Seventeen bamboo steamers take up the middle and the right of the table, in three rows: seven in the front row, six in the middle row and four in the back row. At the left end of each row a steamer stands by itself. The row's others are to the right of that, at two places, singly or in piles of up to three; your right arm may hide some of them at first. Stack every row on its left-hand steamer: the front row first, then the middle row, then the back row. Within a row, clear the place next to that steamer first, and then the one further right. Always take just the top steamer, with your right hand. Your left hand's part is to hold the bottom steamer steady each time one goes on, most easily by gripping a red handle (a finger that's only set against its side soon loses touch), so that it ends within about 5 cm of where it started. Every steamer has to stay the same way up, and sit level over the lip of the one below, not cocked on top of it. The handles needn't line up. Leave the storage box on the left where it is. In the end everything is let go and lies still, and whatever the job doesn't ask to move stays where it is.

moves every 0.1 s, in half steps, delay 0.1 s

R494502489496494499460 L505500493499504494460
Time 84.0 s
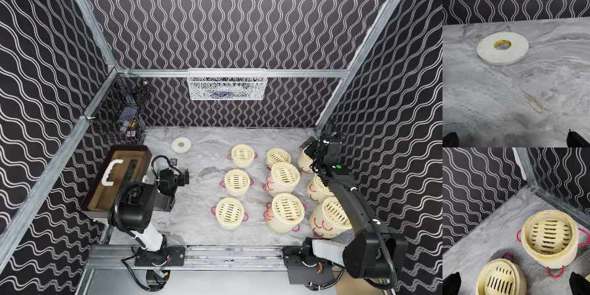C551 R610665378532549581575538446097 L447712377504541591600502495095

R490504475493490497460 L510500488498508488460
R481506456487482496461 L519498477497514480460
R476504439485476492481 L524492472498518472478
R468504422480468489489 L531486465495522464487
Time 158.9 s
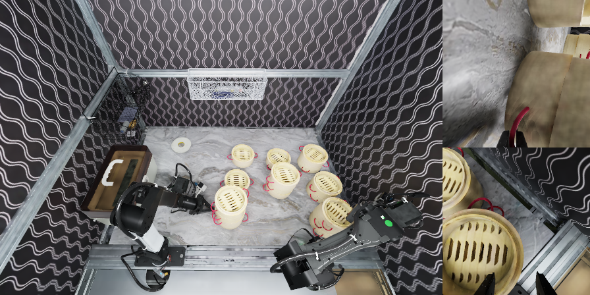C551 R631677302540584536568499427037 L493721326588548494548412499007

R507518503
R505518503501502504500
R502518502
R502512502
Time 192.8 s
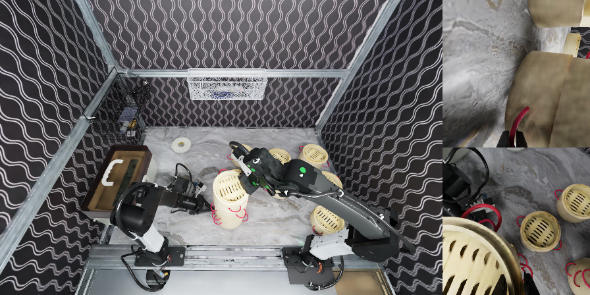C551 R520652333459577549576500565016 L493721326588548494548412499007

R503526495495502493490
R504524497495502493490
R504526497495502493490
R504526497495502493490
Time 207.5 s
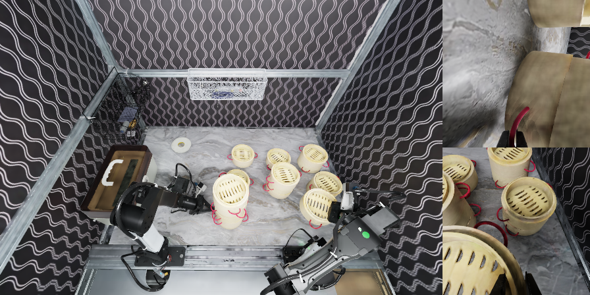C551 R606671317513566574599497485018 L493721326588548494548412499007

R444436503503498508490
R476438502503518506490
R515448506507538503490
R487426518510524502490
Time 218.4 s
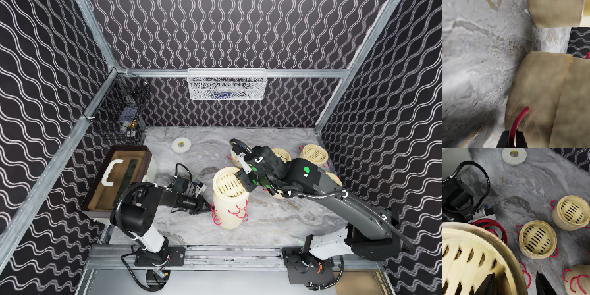C551 R519646333457573553577498564037 L493721326588548494548412499007

R511430494503500506500
R512410496505502509500
R508432497503502508500
R533468507500508502500
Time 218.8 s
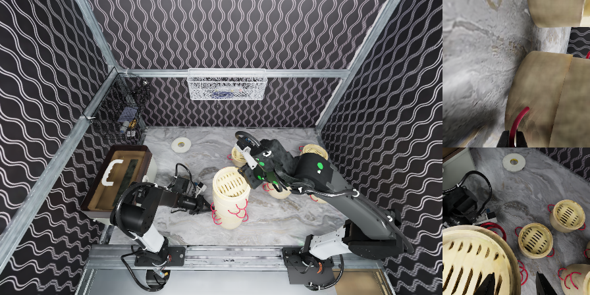C551 R521634332454570555577500564037 L493721326588548494548412499007

R560500519495514497500
R571506525495518495500
R581510526496518499500 L500500500500500500519
R576516523496516501500 L500500500500500500519
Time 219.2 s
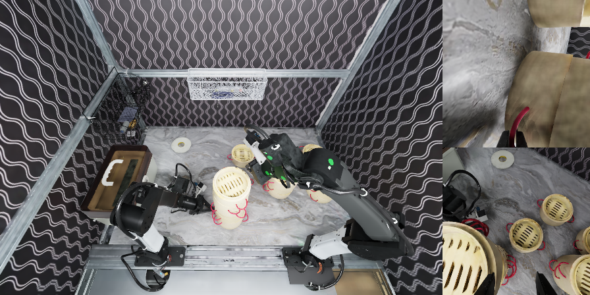C551 R531635335462573557582499557037 L493721326588548494548412498014

R577526525496516501500 L500500500500500500512
R571528527498514502500
R565530528498512502500
R559526531501512504500
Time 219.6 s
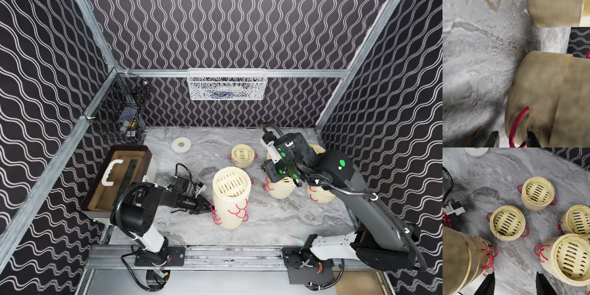C551 R546643339472578556589498546037 L493721326588548494548412498025

R554522536503512506500 L496498501498500500508
R552522538503512508500 L494494501498500500508
R552524538505510507500 L490490500498500500505
R552524538505510507500 L482482503
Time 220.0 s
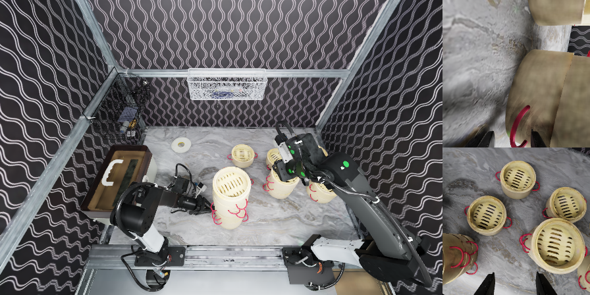C551 R558651343480581556593498536037 L493721326587548494548412498033

R552524538505510505500 L475472506
R551522541507510505500 L472466504
R551524543507510505500 L469458509500500498500
R553526542507510505500 L467456511497498496500
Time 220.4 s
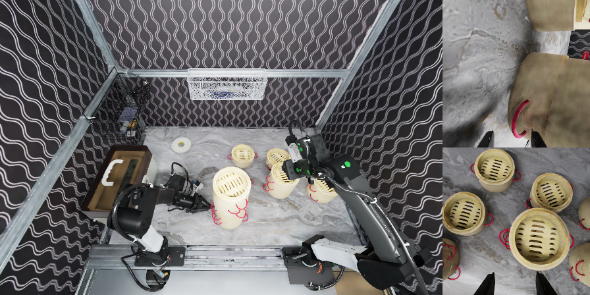C551 R570659347487583554597498526037 L488718328587549496549413498033

R553526544507510505500 L466452515
R553526544507508505500 L481458533495496497500
R553528544507508505500 L495464549493494495500
R554530546509508503500 L507474562493492495500
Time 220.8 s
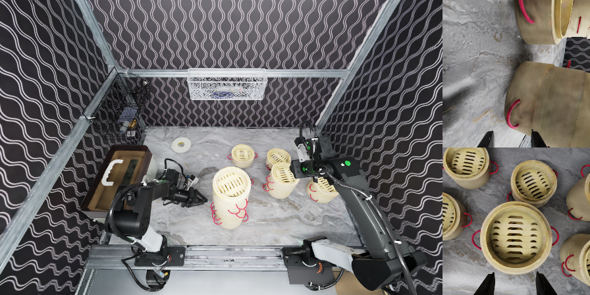C551 R581666351493585553599499515037 L484712335587549500549413496033

R547534545507508503500 L513486571489488496500
R544536546507508503500 L516490578487486496500
R538532547507506503500 L518492580489486496500
R525532541506502501500 L524498577493486497500
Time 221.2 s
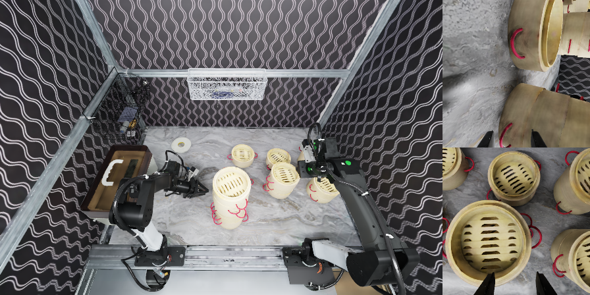C551 R589673353496586551600499508037 L486711346587548503548412500033

R512528537506500501500 L527504567493488497500
R503524532507498503500 L525508557494490499500
R503516530507498503500 L518508548494490499500
R502508526507498503500 L515512534496492501500
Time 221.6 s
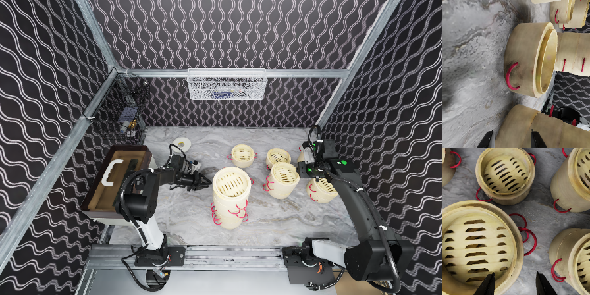C551 R592679356498587550600499505037 L489711356588547507547412504033

R500504524507496503500 L518518522496494501500
R499504522507496503500 L519522515496496503500
R499506520506496501500 L516522514
R499506520506498501500 L514522512496496503500
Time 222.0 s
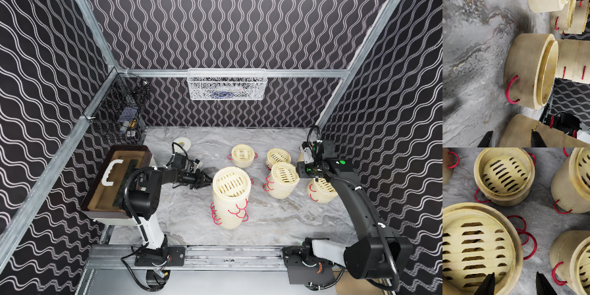C551 R592681357498587550600500506038 L492713358588547508547412504033

R499502518506498501500 L509518509496496501500
R499498520506498501500 L509518507
R499498518506498501500 L511522504494496501500
R501498518506498501500 L510522500494498503500
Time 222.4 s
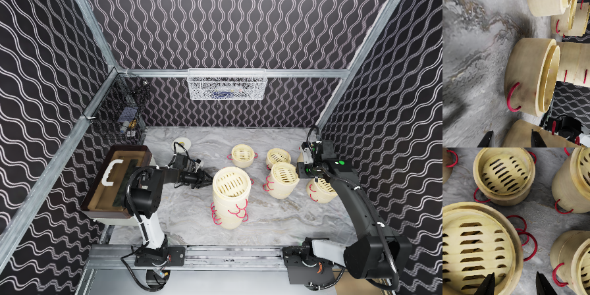C551 R592681357498587549600500506038 L493714359588546509546411504033

R501496518506498501500 L508522497494498503500
R501496518506498501500 L502518498494498503500
R499498518506498501500 L501516496494496501500
R499498518506498501500 L499516496492496501500
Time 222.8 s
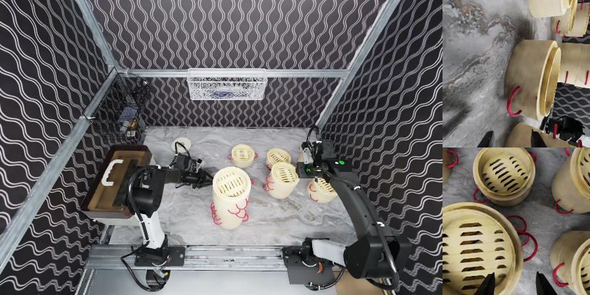C551 R592681357498587550600500506038 L494715360588546509546411503033

R501496518506498501500 L499516494492498503500
R500498516504498501500 L499514496492498503500
R500498516 L499516496492498503500
R498498516504498501500 L499514496492498503500
R498496516506498501500 L501514496492498503500
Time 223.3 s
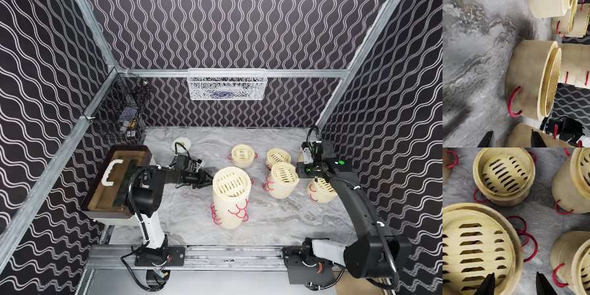C551 R592682357498587549600500506038 L494715360588546509546411504033

R498496516506498501500 L501514496492498503500
R500496516506498501500 L501514496492498503500
R500496516506498501500 L501514496492498501500
R500496516506498501500 L501514496492498501500
R500496516506498501500 L501512496494498501500
R500496516506498501500 L499510496
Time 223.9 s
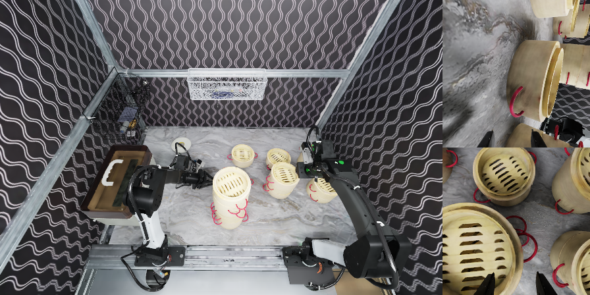C551 R592681357498587550600500506038 L494716360588547509546412505033

R498496514 L499510496
R498498510 L501510496
R499500506 L501510496
L499510496
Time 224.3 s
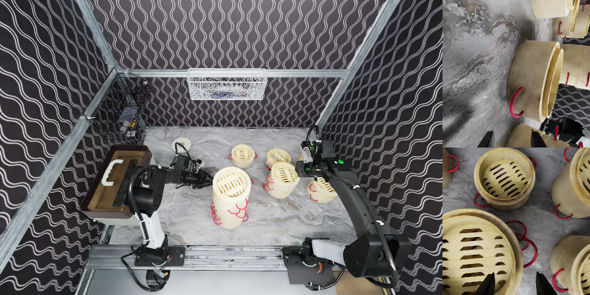C551 R592681359497586551600499506038 L494716360588547509546411505033

L499510494
L501510494
L501510494
L499510494
L499510494
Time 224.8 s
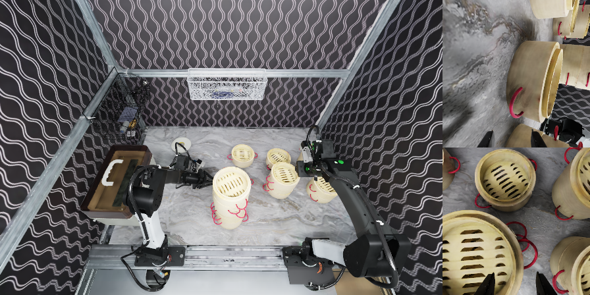C551 R592681359497585552600500507038 L494716360588547509546411505033

L499510494
L501510494
R503516506 L506512497494500503495
R506532513 L512510500496500503495
R504542516 L521512503496500501495
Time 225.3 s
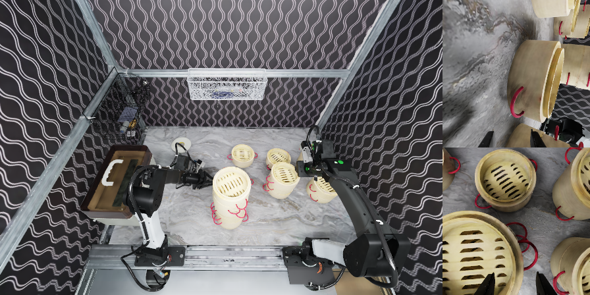C551 R592683359497586551600500507038 L495717359588547508547412506029

R501540518 L528512508
R499528518 L526510512
R499522520 L522508513
R498510516 L514504514
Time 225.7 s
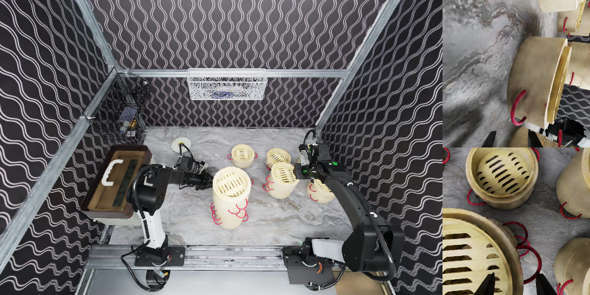C551 R592691361497587550600500507038 L498719359588547507547412507027

R498508514 L512504514
R498506510 L512506512
R499506508 L514506512
R499506504 L514506510
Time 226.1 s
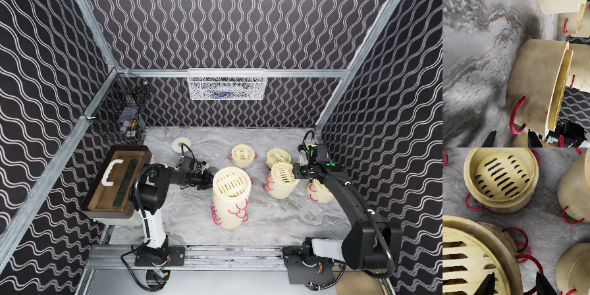C551 R592692362497586551600500507038 L500719359588547507547412507027

R499502504 L514504510
L514504510
L512504510
L510506511
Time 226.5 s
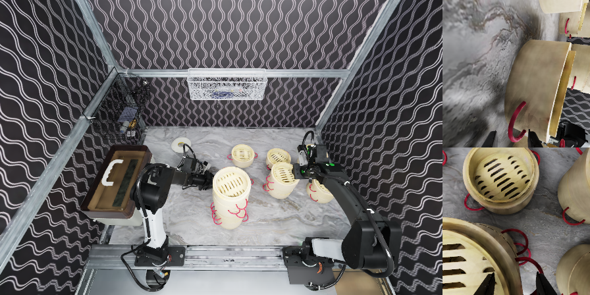C551 R592692363497586552600500507038 L502720359588547507547412507027

L510504511
L508504511
L507502509
L505500509
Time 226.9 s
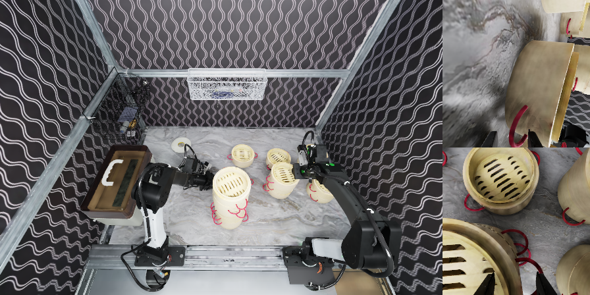C551 R592693363497586552600500507038 L503721360588547507547412507027

L505500509502498502495
L505500509502498502495
L503500508502498500495
L504500510502498500495
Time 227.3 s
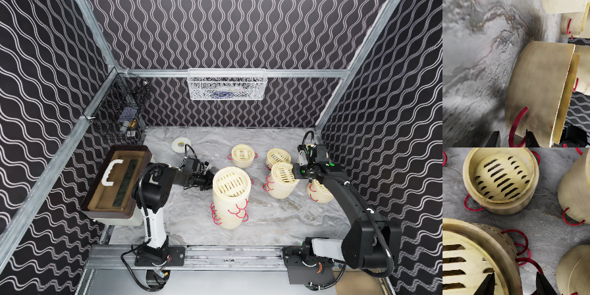C551 R592693363497586552600500507038 L503721360588548508547412507022

L503500508502498500495
L503500508500498500495
L503500506500498500495
L503502506500500500495
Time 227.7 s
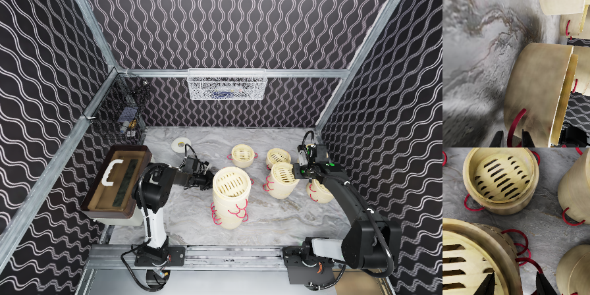C551 R592693363497586552600500507038 L503721360588547508547412507015

L501502506500500500495
L501500506500500500495
L503500506502500500495
L503500506502500500495
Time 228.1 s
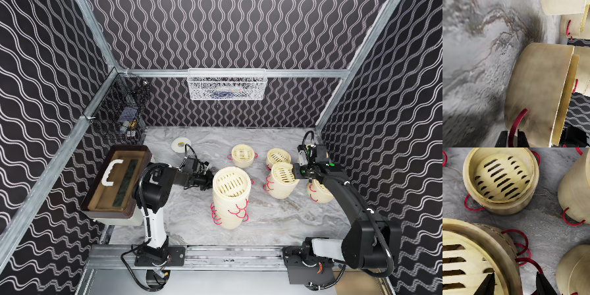C551 R592693363497586552600500507038 L503721360588548508547412507007

L503500506502500500495
L501500506502500500495
L501500506500500500495
L503500506500500500509
L503500506
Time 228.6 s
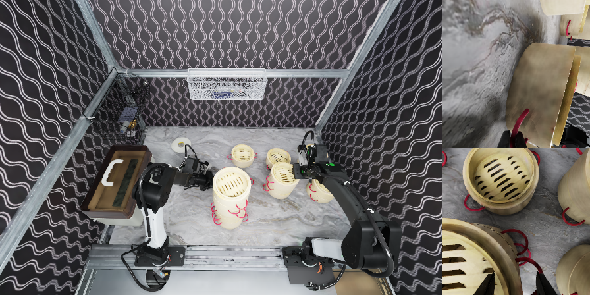C551 R592693363497586552600500507038 L503721360588547508547412507006

L503500506
L503500506
L501500506
L501500506
hold
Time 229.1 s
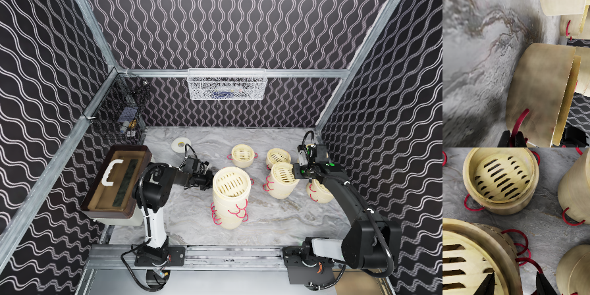C551 R592693363497586552600500507038 L503721360588547508547412507006

hold
hold
R500500500500500500462
R500500500500500500462
R500500500500500500481
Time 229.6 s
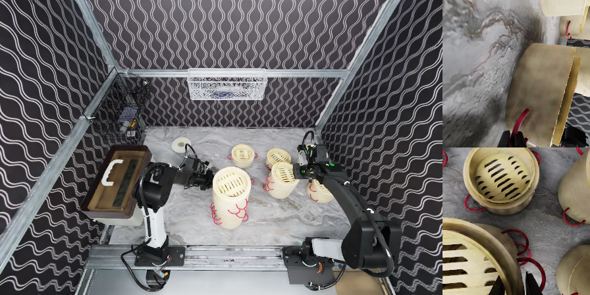C551 R592693363496585552600500507015 L503721361588547508547412508006

R502500500500502500485
R500500500500500500485
R500500500500500500485
R500488500
R500476500502500502490
R498452502506500501490
R497428505508500501490
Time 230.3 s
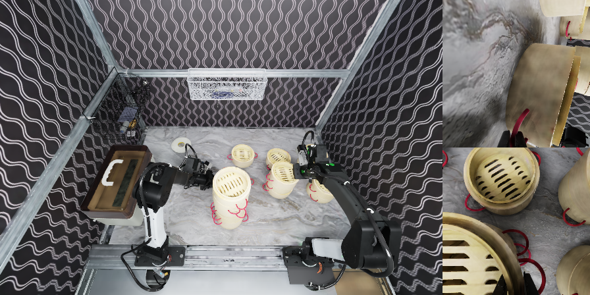C551 R592692363496586551600500507015 L503721361588547508547412507006

R467418511512494500490
R442422515512488500490
R439442509508488501490
R434460508506488501490
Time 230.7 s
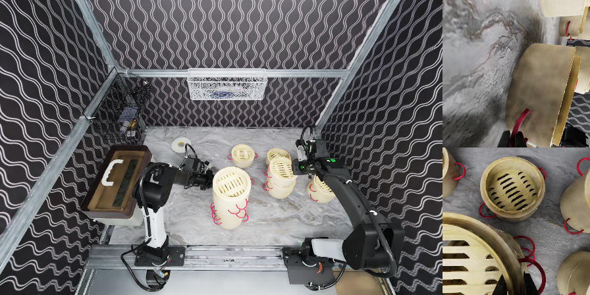C551 R585683365492584554599500514015 L503721361588547508547412507006

R433472510504490501490
R427480513504490501490
R420480516507488503490
R420478520509490503490
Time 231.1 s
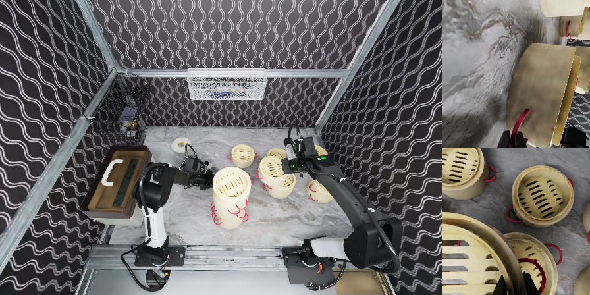C551 R573683365487584552597500523015 L503721361588547508547412507006

R425474526510490502490
R420470531513490504490
R418470533515490504490
R420470533515490506490
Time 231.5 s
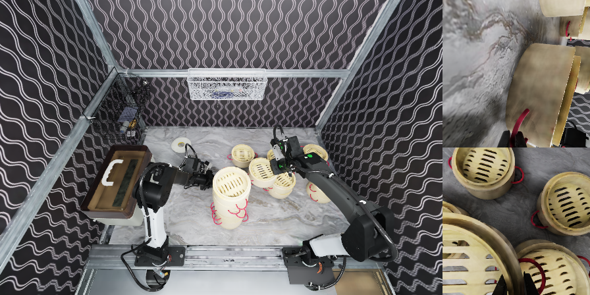C551 R560685366483585550595500532015 L503721361588547508547412507006

R416472533515490506490
R414474535515490506490
R416474535515490508490
R416486533515490508490
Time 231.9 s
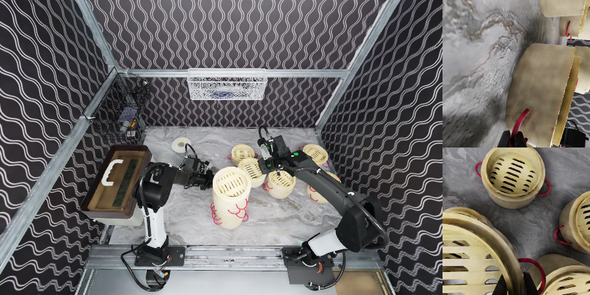C551 R547686368478584549591500541015 L503721361588547508547412507006

R422494530515490508490
R434494528515492508490
R454500527513496506490
R474504526511500506490
